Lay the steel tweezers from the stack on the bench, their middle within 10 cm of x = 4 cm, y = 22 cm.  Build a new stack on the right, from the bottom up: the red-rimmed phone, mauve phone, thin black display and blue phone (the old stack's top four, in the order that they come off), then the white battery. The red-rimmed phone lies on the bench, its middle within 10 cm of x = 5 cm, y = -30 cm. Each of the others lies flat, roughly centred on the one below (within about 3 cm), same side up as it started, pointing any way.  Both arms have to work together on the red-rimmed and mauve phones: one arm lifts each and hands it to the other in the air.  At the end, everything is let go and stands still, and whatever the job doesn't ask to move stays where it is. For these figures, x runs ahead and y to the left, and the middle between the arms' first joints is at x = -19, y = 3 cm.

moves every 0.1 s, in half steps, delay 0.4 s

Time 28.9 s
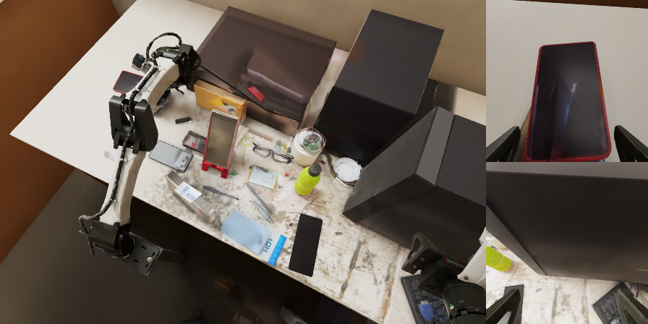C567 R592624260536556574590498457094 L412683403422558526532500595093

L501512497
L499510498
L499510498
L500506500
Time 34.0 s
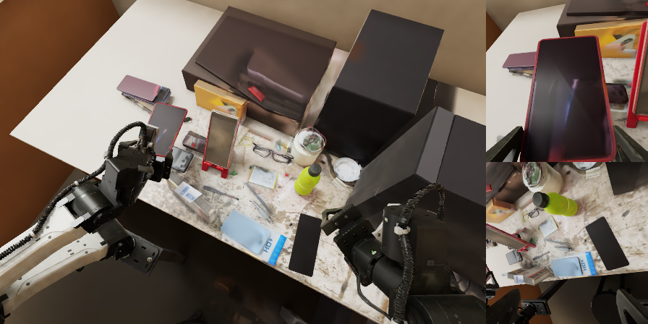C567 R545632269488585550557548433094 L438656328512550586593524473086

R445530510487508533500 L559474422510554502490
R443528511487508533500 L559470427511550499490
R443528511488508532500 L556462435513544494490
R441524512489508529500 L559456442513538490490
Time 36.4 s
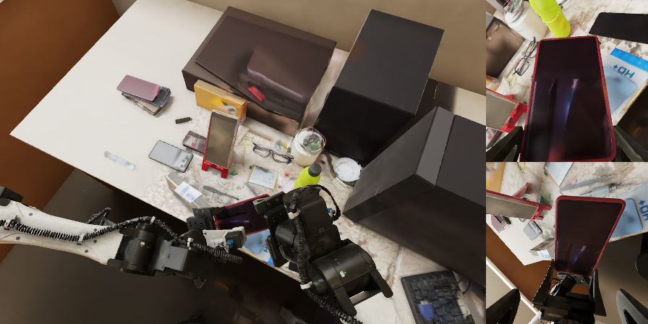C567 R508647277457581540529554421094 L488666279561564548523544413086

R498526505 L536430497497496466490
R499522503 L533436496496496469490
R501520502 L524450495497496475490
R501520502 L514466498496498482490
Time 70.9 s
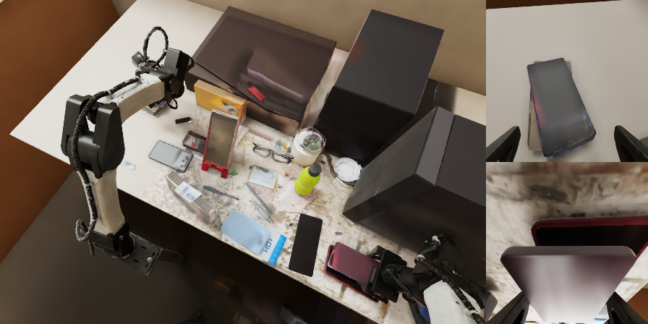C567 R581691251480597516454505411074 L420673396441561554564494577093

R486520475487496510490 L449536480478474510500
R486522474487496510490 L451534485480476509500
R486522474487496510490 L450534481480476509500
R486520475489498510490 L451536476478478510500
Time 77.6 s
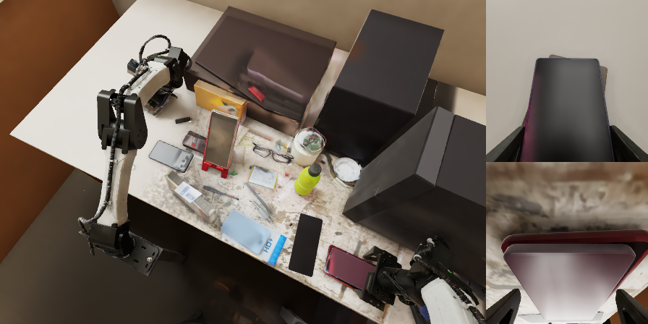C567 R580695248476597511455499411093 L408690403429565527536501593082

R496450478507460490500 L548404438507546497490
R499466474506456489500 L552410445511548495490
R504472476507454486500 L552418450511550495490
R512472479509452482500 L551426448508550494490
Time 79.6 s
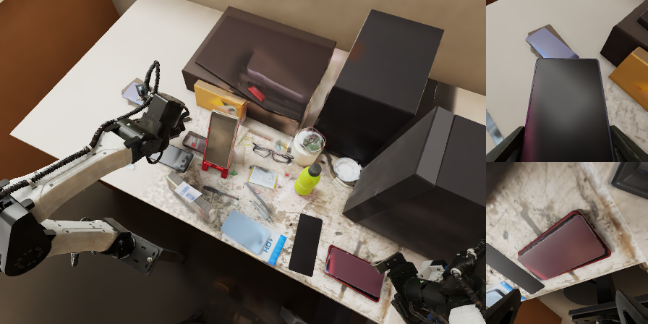C567 R585676243486598514542518411093 L436659353475566571594499534082

R514468491515450480500 L544492409494538505490
R514468491515450480500 L541494413495536504490
R513468494517448479500 L541492413497534503490
R514468496517448479500 L540492415498532501490
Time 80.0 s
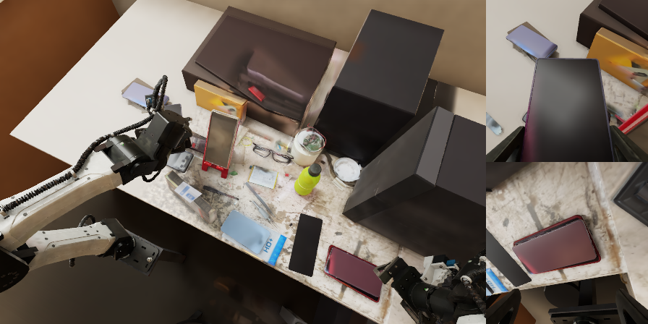C567 R587673241489598516563519425093 L446654340491566575599498513082

R512468497518448481500 L538492421498528501490
R511466499518448481500 L537488428500526500490
R509466500520448482500 L539484431502524499490
R507466501520448482500 L545478435503524497490
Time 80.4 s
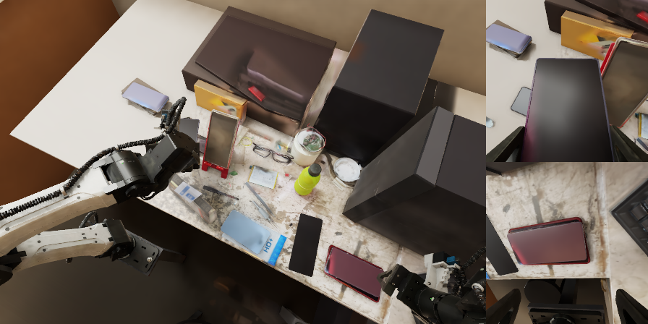C567 R589670239491598518579517442093 L457653327506568573600501491082

R503472503517460485500 L529478458505514496490
R502472504517464485500 L526484466505512497490
R502472504517466485500 L522488468504510498490
R504472505517468485500 L528488465504514498490
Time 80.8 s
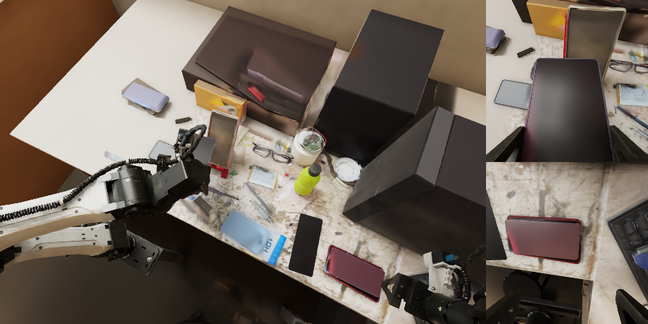C567 R591668238493598520590515459093 L465654317516570570597502476082

R503474507516474488500 L518484476503508497490
R502476508515478489500 L514486483505506496490
R501478506514480491500 L515486484505506496490
R501478506514482491500 L517486483505508497490
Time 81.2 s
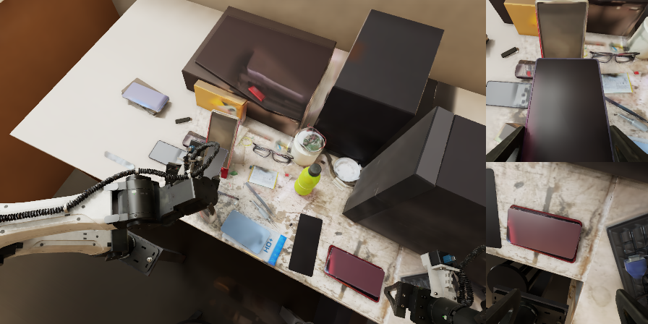C567 R592666236493597522597512478093 L472653308524570568594502465082

R503478505514484491500 L516484486505506496490
R501480506514486491500 L515482489504506494490
R501482506512486492500 L513482490504506494490
R502482508512488492500 L515482489504506494490
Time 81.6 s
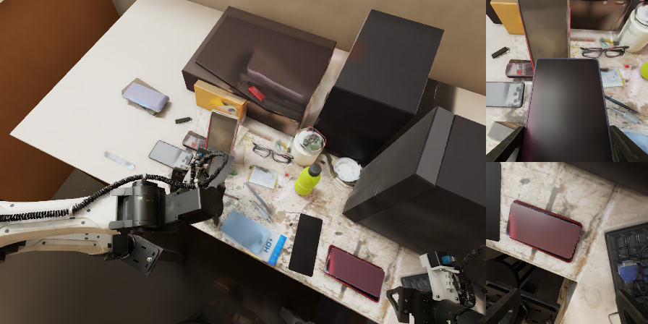C567 R592664236493597524599510488093 L476654305527570566592502460082

R502480508512488492500 L516482488504506494490
R502482508512490492500 L513482490506506493490
R499484507511494495500 L506480495505504491490
R499486507511496495500 L504480498505502491490
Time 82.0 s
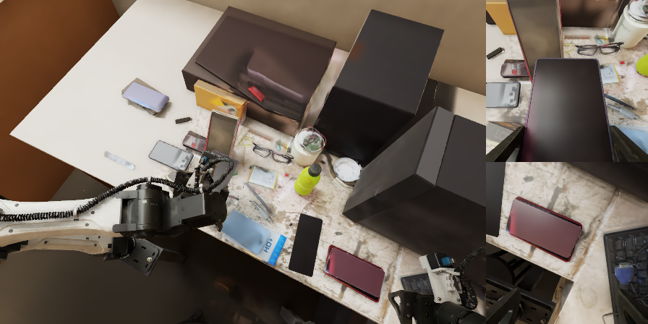C567 R593664236493597525599509494093 L478654303528570565591503458082

R499486507511498495500 L503480501505500491490
R500486509511498495500 L503480501505500491490
R500486509509498496500 L503480501505500491490
R501490506507498497500 L503480501505500491490
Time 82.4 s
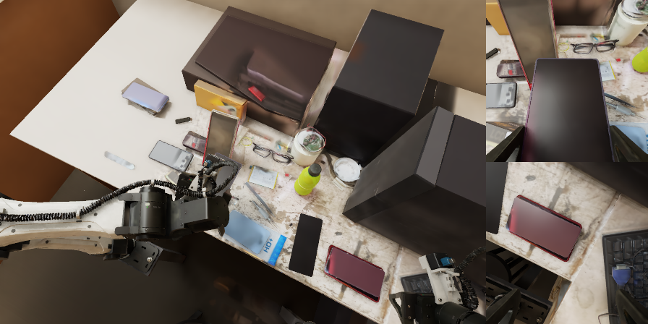C567 R593663236493596525600508498093 L479654302529571565590504456082

R502494504 L503482501503500492490
R503498501 L503486501501500493490
L503490501
L502496499
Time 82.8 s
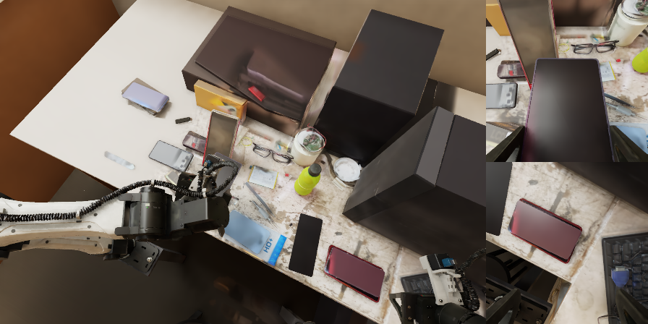C567 R592662236493596529600507499093 L479654302529570565590504456082

hold
hold
R505494497502488495500 L524502480500510500490
R507488497505474491500 L549504462500518500490
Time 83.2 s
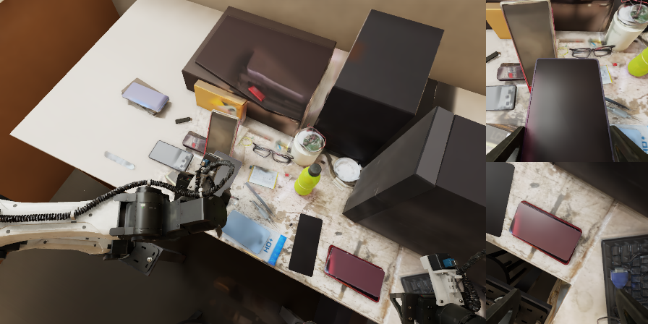C567 R592661237494595530600507499093 L479652302531568566590501456082

R510484493508464488500 L569508448500526500490
R506484493508456490500 L579516446499528503490
R500486491507454492500 L579524446501530506490
R497488493506450493500 L580526445501532506490
R497490493506450495500 L584528443500534504490
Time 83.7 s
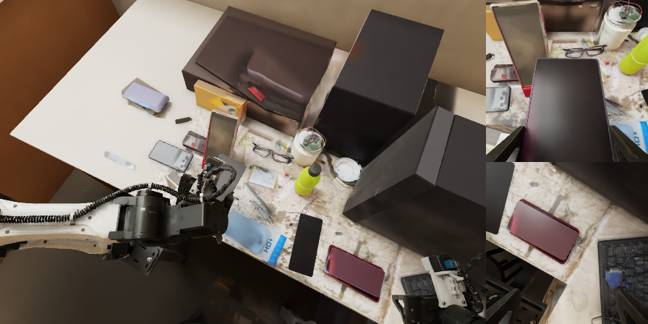C567 R594660236495595531600503505093 L483651298536567564587499451082

R497492493505450497500 L587532444498536505490
R496494491505450497500 L588534444497538503490
R494496492505450497500 L590536443497538503490
R491498495504458500500 L592538442497540503490
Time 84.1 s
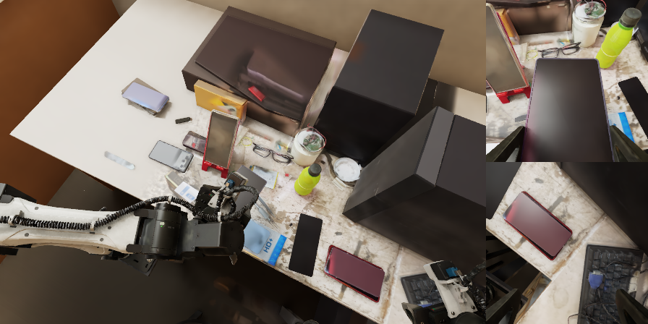C567 R596656235498594535596493525093 L494652290545566560580500440082

R489502496502468504500 L596538440497542503490
R488506499501476506500 L596538440497544503490
R488508499500484509500 L596540440497546503490
R488510499499490512500 L596540440496548502490
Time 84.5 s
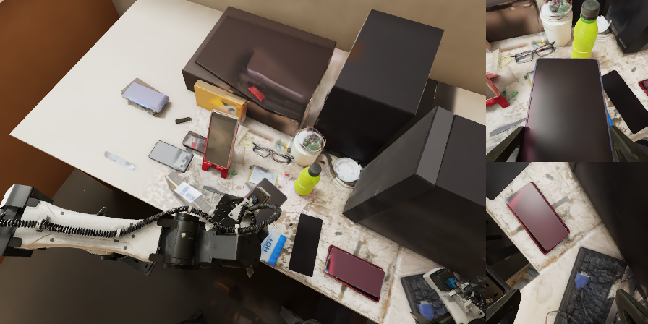C567 R598653234496593538588485546093 L506656284553566553571501429082

R490510498497496512500 L596542440496548502490
R490512498497498512500 L596544440496550502490
R490512498497500512500 L598544441496550502490
R491510500499500512500 L597544442496552502490
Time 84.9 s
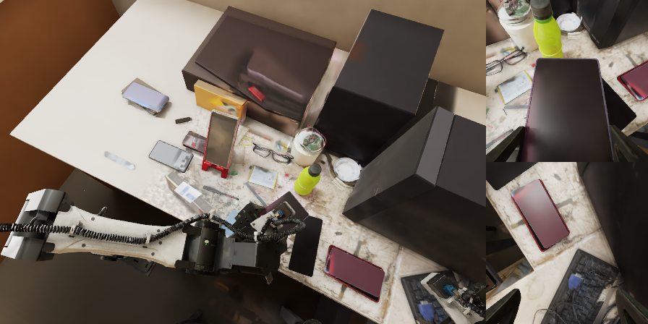C567 R598652233495592539581481555093 L519660277560567544558502419082

R493506499499500507500 L596546445498554501490
R495504498 L594548446498556501490
L594550450497556499490
L594550454496558500490
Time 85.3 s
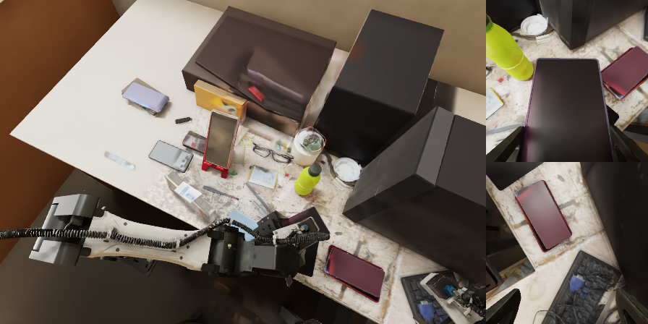C567 R597653233492592538581483557093 L530664272566567533544502410082

L593550457496558500490
L592550455496560500490
L588552453496562500490
L584556452496566500490
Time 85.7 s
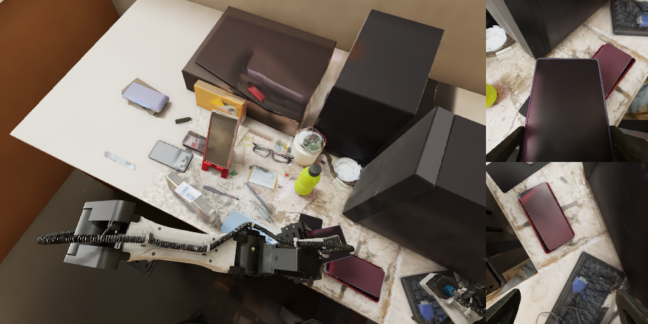C567 R597653233490592538581486557093 L545669263572567516520502402082

L580560454496568500490
L570566456497566503490
L554572460496562506490
L532576463496554511490
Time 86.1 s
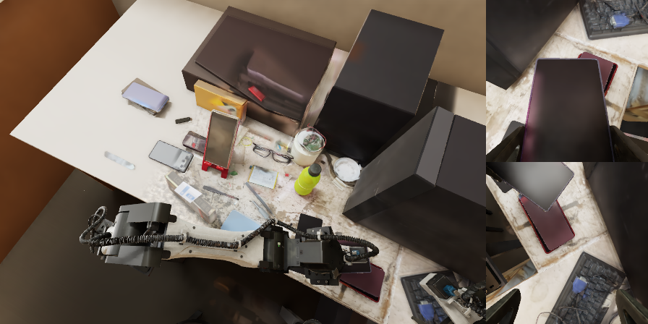C567 R597653233490592538581486557093 L560673258575566499497502400082

L511584471495544513490
L496586478494534516490
L491584485494528516490
L489580490493522514490
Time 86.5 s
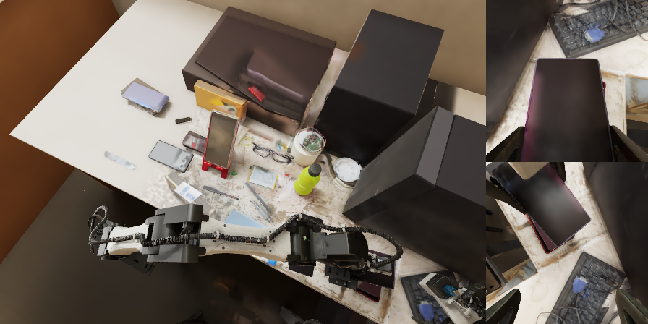C567 R597653233490592538581486557093 L575675254576562481473504404082

L486574493492516512490
L485572496492514512490
L486568498494512511490
L486572498494512511490
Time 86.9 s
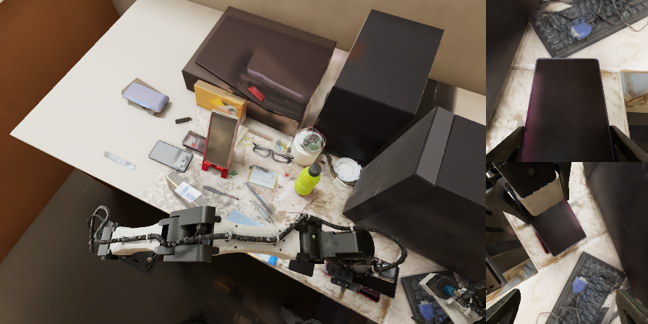C567 R597654233489592538581486557093 L577680251572563472461504408082

L486578498494512511490
L486578498493512510490
L488574497493512510490
L488568497493512510490
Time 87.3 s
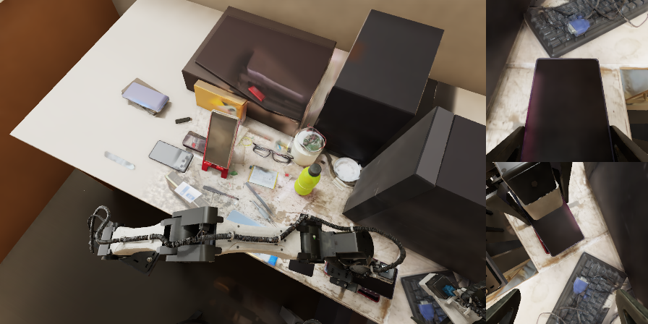C567 R596654233489592538581486557093 L577682250572564471460504408082

L488566497493512510490
L488562497493510508490
L488560497493510508490
L488560497493510508490
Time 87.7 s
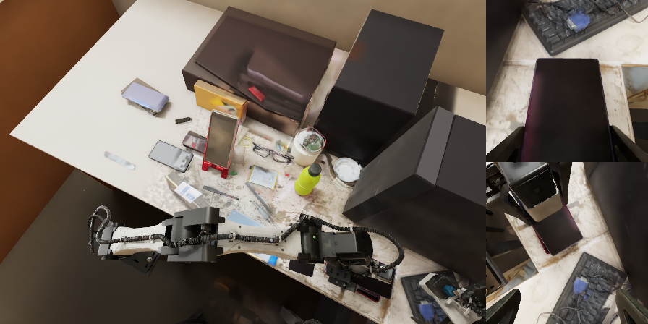C567 R596654233489592538581486557093 L577684250571565471460504409082

L487556500493510508490
L488542499494508507490
L494518496497506503490
L501494493
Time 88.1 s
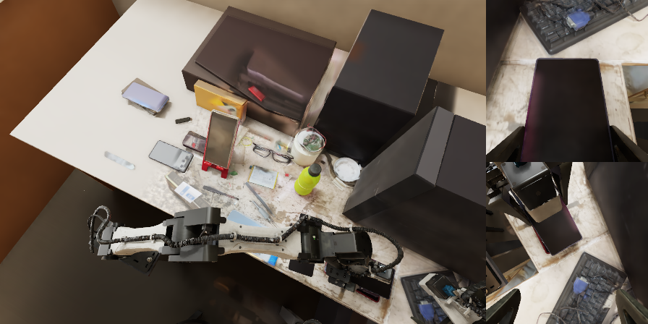C567 R596654233489592538581486557093 L577686250570565470459503409082

L498494492
L499494494
L500494496
L500494496
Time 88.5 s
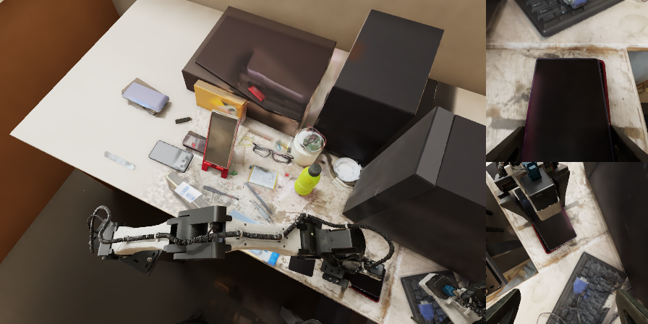C567 R596654233489592538581486557093 L576693251567566467456499410082

L501496497
L500494500
L501494502
L501494502
L501494502
L501496502
L501496502
L501496502
L501496502
L501496502500500500514
L500494500500500500513
L500496500500500500512
hold
